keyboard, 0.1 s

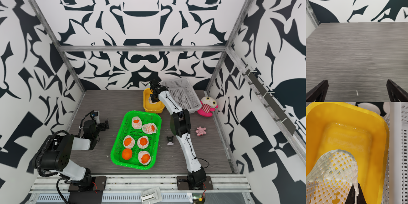R 38 801 695, 1 85 52, 96 -16 23, 1. L -372 817 504, -4 40 92, 100 2 4, 92. Camera 892, 0 77 64, 100 0 0

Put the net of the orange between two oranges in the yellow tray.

R> x1
